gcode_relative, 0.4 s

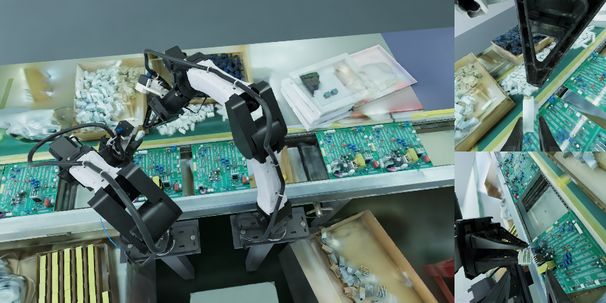R 292 159 423, -26 77 -58, 59 -35 -73, 35. L 262 203 397, 73 -55 -41, -66 -71 -22, 15. Camera -202 3 1106, 49 -7 -87, -12 -99 1

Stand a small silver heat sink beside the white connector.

T1 G91 G1 X-3.3 Y6.9 Z-3.0 A0.5 B-1.5 C0.7 S35.8
T2 G91 G1 X-0.2 Y-0.3 Z0.1 A0.1 B0.0 C-0.1 S0.0
